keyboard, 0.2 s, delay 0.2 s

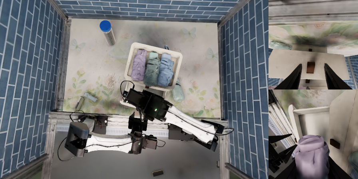R 49 687 22, -5 98 17, 36 -14 92, 53. L 25 795 -60, 12 75 65, -99 7 11, 56. Camera 926, -1 99 11, 100 1 0

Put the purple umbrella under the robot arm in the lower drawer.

R> a8 f8 w7 k1 l1 x41
